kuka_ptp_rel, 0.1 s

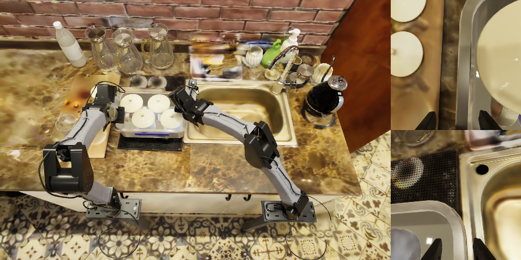R joints 51 140 124 -33 31 47, 451 75 102, 74 10 -66, -5 -98 -21, 34. L joints 0 88 60 -33 -7 1, 372 380 104, 47 15 -87, 5 -99 -14, 46. Camera -140 47 964, 46 -2 -89, 1 -100 2

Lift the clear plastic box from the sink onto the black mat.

R: PTP_REL {A1 0.06, A2 0.13, A3 1.72, A4 -1.62, A5 0.04, A6 0.06}
R: GRIP(34.8)
L: PTP_REL {A1 0.36, A2 -0.54, A3 1.14, A4 -1.77, A5 0.44, A6 0.37}
L: GRIP(46.3)
